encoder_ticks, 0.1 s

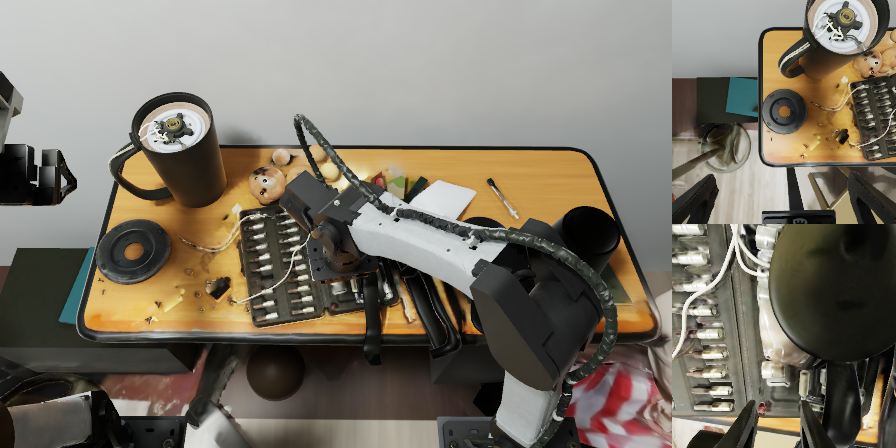R joints 47 106 76 -52 5 35, 263 -42 67, 16 3 -99, 19 -98 0, 32. L joints 13 76 97 -84 7 11, 270 343 312, 46 -1 -89, 0 -100 1, 93. Camera -78 -37 826, 49 0 -87, 0 -100 0
2579,3257,2907,1459,2107,2451,32,2200,2915,3157,1088,2124,2179,93

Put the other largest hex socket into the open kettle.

2586,3260,2909,1472,2128,2455,31,2200,2915,3157,1088,2124,2179,93
